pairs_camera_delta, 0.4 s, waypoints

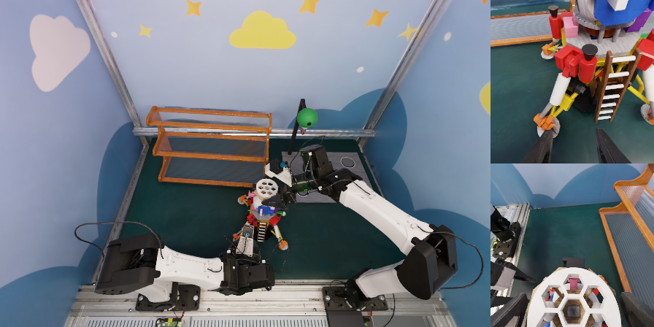R 69 84 739, -88 23 42, 11 -76 64, 92. L 7 273 792, 16 -32 93, 98 18 -11, 44. Camera 882, 2 -64 -77

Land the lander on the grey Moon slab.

R: position x=+0 y=+0 z=+0 grip=+1 | L: position x=-94 y=-84 z=-34 rotation rx=+6.2 ry=+20.6 rz=+17.4 grip=+1
